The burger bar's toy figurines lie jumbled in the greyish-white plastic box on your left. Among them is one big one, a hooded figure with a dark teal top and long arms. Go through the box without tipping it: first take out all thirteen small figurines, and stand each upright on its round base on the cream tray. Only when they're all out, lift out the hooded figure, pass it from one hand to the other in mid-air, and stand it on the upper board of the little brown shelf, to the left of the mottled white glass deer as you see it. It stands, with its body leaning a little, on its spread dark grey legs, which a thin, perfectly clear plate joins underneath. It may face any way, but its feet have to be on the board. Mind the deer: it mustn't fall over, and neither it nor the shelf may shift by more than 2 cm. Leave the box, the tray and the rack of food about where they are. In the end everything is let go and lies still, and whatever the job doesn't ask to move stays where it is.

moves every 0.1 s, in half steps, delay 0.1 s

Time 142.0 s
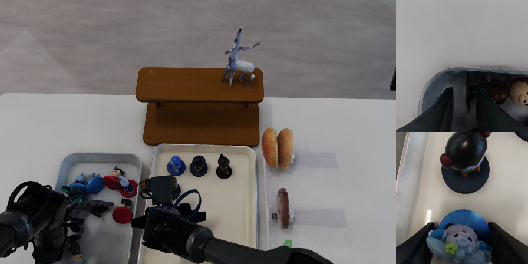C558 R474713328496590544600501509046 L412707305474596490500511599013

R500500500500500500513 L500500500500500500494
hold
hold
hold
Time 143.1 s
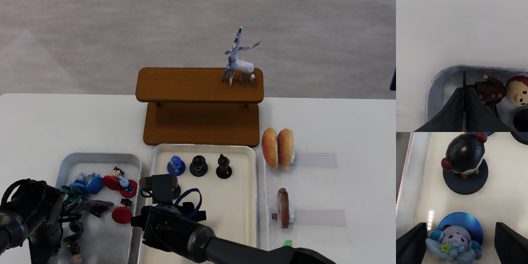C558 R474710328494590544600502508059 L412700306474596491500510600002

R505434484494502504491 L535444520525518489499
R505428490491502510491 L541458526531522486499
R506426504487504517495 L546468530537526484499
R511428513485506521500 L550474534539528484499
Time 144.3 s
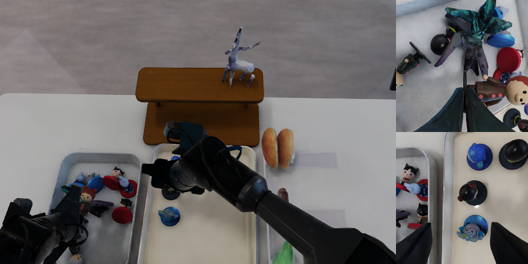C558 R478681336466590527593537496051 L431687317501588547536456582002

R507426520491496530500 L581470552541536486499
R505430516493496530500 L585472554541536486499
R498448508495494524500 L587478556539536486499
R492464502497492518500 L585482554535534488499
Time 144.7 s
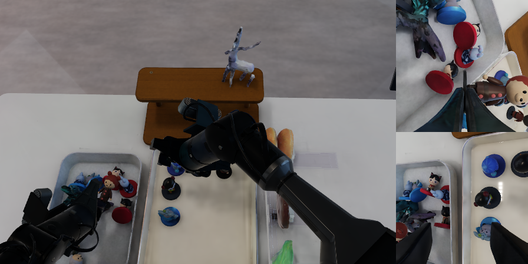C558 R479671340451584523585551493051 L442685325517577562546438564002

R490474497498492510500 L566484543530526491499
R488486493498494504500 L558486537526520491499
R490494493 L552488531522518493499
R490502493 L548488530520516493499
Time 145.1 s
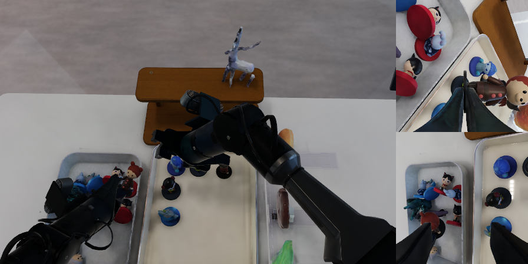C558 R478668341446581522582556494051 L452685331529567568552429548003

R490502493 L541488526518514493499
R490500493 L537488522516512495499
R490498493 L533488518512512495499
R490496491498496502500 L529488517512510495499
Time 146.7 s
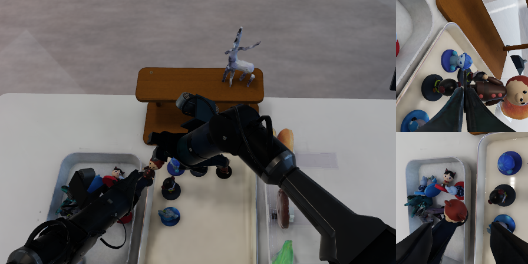C558 R476669340445581520582557495051 L462685337540557572554422532003

hold
hold
hold
R488510505502496498500
R476520509502494498500
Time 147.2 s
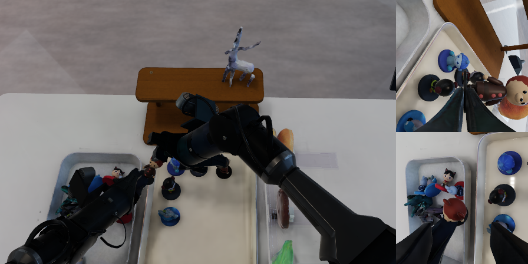C558 R476669340445581520582557495051 L462684337540557572553422532003

R467532512502494498500
R465538514502496498500
R471534511
R477528513
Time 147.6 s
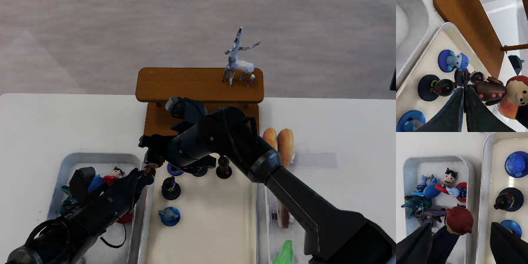C558 R471674341445582517583556497051 L462684337540556572553422532003

R485516513
R491508512506502502500
R495500510506502502500
R497498510506502502500
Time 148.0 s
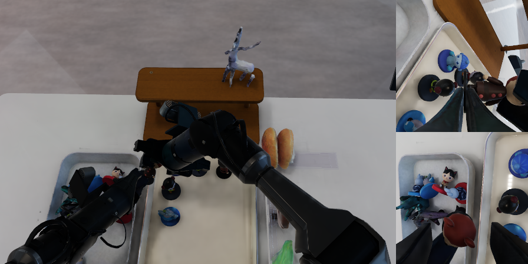C558 R469678342446582517583555498051 L462684337540556572553422532003

R498500508504502500460
R498500508504502500460
R498500508504502500463
R500498508504502500474
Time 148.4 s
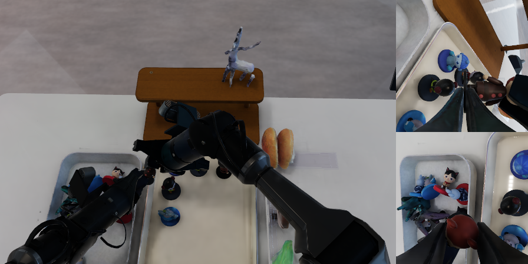C558 R468678342445582517583556498026 L462684337540556572553422532003

R500498508504502500474
R500498508504502500474
R500498506 L498500500500500500514
R500498506 L500500500500500500514
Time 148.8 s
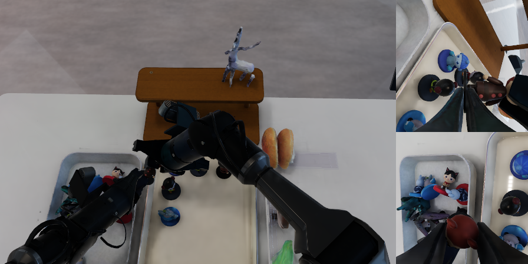C558 R468678342446582518583555498026 L462684337540556572553422532004

R500500506 L500500500500500500510
hold
R502502496
R502500496
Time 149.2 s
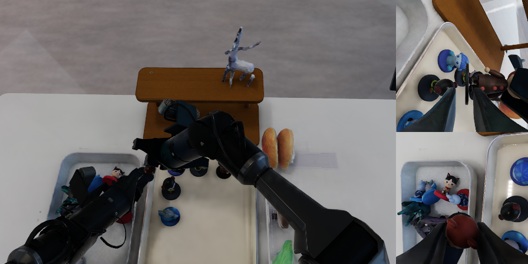C558 R468678344446582520583556499026 L462684337540556572554422531015

R502502496 L494494490
R502502498 L489488483
R504504500 L479482473496496504500
R506506504 L468486464490494508500
R510496503502500498490 L465502478479490517500
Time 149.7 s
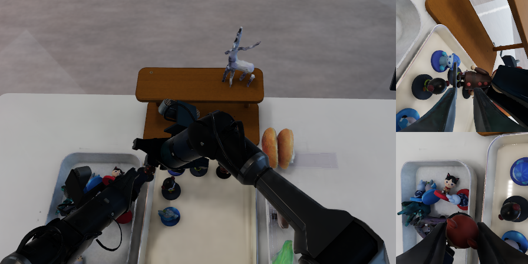C558 R468678344446582520583556499026 L461680335541554574553420529015

R514486503508500496490 L466514496471484521500
R524468503515502489490 L469520514467482528508
R532450502523504485490 L469522522465480530508
R536446502529504481490 L467528524461478530500
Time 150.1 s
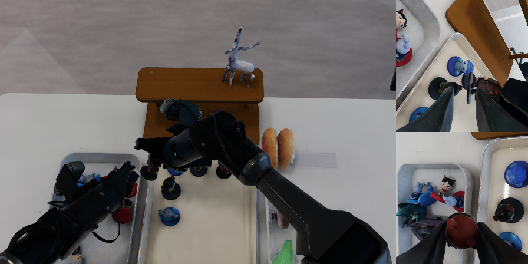C558 R470676344449583524585553500026 L457679336529566569558430543021

R536454496529504477490 L465528522461476530500
R536478494527504473490 L467528520461476528500
R538496494525504471490 L467528518459474528500
R538518496520504467490 L467528516459474528500
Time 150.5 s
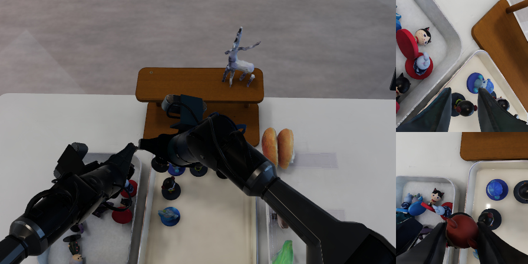C558 R476670344461584537591540505026 L453680342510581558561448560023

R536530500518504467490 L469526514459472526500
R532542500516502467490 L469526514459472524500
R530552501514500465490 L469524512459470522500
R524556501512500469490 L468526508463472520500
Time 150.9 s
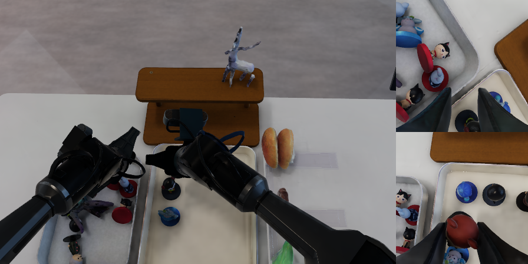C558 R483677343478587544598521506026 L449682347492590543558469575023

R518556503511498473490 L468526500467474518500
R514554503507498478490 L470524495471478515500
R508538504505498486490 L476520491479484511500
R502530502504498492490 L477522489482486507500
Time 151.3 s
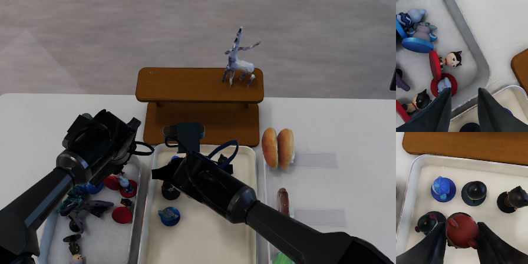C558 R487686343491587548600506508026 L447685350481594529552484584023

R500526502504498494490 L477526485484488505500
R498524500504498494490 L479528485484490505500
R498524500502498494490 L479526485486490507500
R498520500 L481522485486492507500
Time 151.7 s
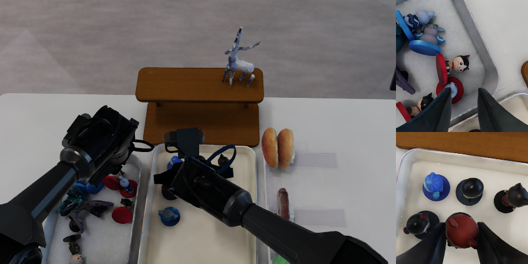C558 R487690343495587549600502508026 L445687350478595524549489586023

R498518500 L481520487488492505500
R498516502 L481520487488492505500
R498516502 L479522485488492505500
R498512502 L483520485488492505500
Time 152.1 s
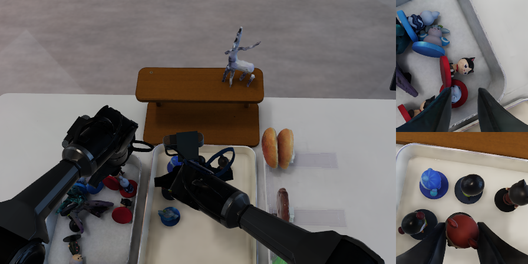C558 R488693343495587548600501508026 L444689349477595521548492587023

R498508502 L485516485488494505500
R498504502 L487514485490494504500
L487512487492494502500
L489510487492494502500
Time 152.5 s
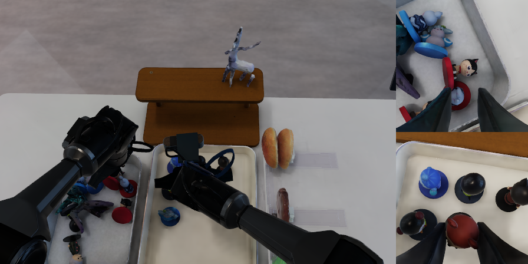C558 R488694343495587548600501508026 L443690349476595520547494588023

L489510487492494502500
L491510488492496502500
L494506492494496502500
L496504494
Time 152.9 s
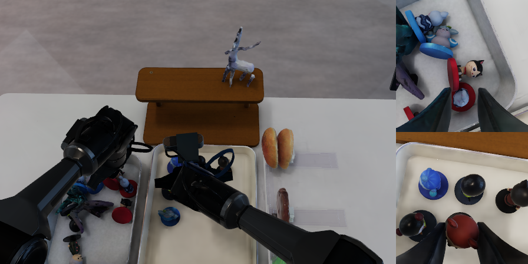C558 R488694343495587549600500509026 L442691348475595517546497589023

hold
hold
hold
R504512496 L496516498508504496500
R510524494 L490534497516508491500
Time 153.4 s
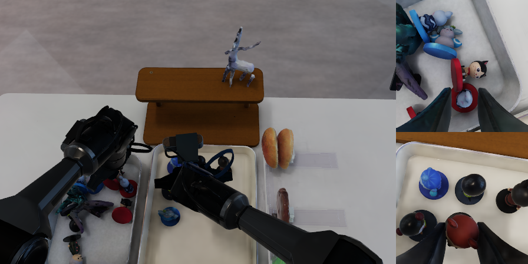C558 R487695343495587549600500509026 L442692347474595515545498589023

R512534491500500498490 L486550499521510489500
R510532494 L486552507523510489500
R504524498 L489542515520508493500
R500520502 L493532520514506495500
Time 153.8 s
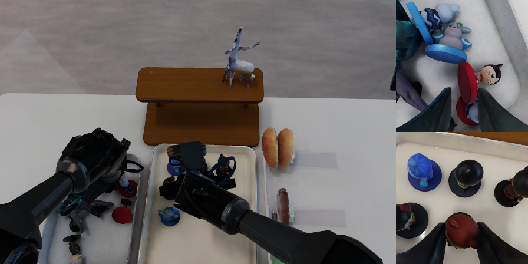C558 R489700342497587548600499509026 L439701345479595521547491588023

R498514502 L497518520510504498500
R500510502 L499514514506504500500
R502506500 L498510508
L500506506
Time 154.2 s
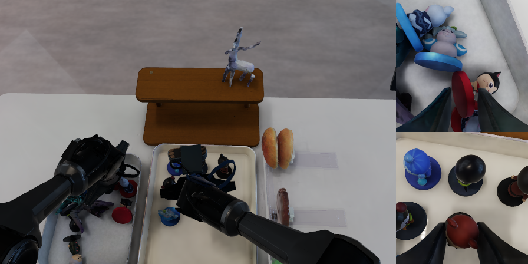C558 R489703342496587549600499509026 L438704347481595525547486587023

R500500500500500500516 L500504506502504502477
R500498502500500500516 L500502506502504502477
R500498502500500500513 L500502506502504502491
L500502506502504502492
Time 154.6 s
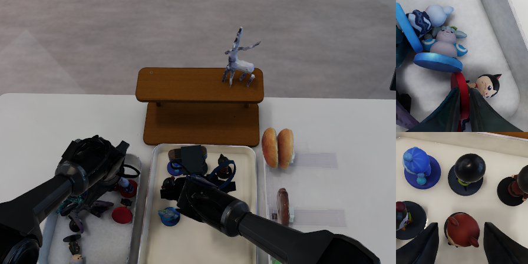C558 R489703342496587549600499509040 L438704347481595525547486587009

L500502504502504500492
L502502504502504500492
hold
R502488496 L502494498
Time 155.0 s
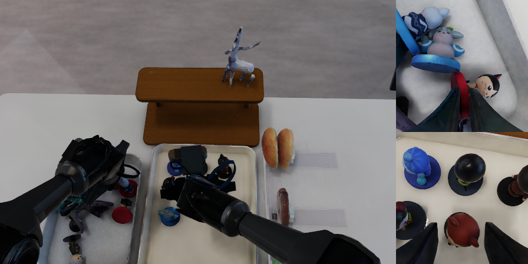C558 R489703342496587549600499509041 L438704348481594527548486586009

R502478492 L502488496
R503456484 L502472494
R505436476 L504458492
R505428472494504508500 L505438490
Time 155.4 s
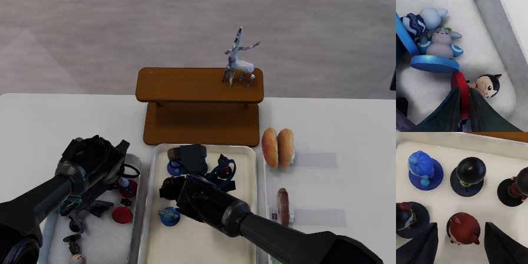C558 R489700341495587550600500509041 L438703348481594527549486586009

R503428470491508516500 L509426490
R503442474485512525508 L515422485504502498492
R503452478482516531508 L521422481506506498492
R505458482480518537505 L529428477512512497492
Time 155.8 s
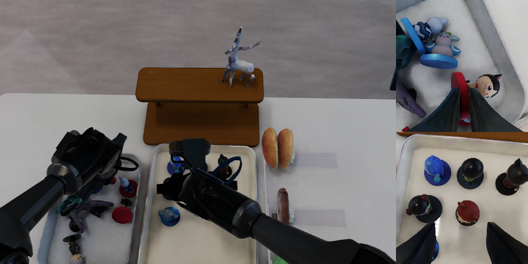C558 R488690337489588546599510505046 L438694347481594528550484585009

R505460486478520539500 L537434474518518499492
R503460486480520539500 L541444470522522499492
R499462484480518539500 L539452470524526501492
R499462484480518541500 L541454474528526497492
